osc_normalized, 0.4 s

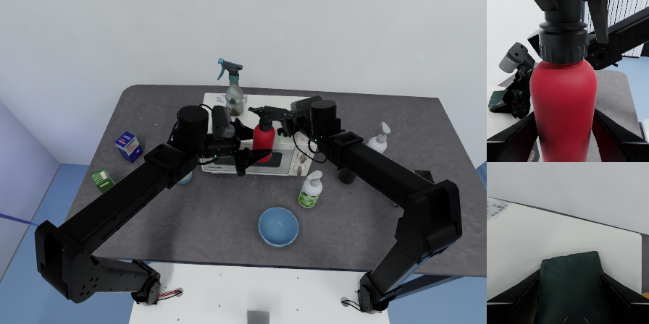R 483 -101 210, 83 31 -46, 35 -94 0, 50. L 293 1 314, 25 -95 -19, -97 -25 -1, 48. Camera -125 41 845, 56 1 -83, 3 -100 1

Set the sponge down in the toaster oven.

[0.153, 0.002, 0.018, 0.000, 0.000, 0.000, 0.83, 0.000, 0.000, 0.000, 0.000, 0.000, 0.000, 0.88]
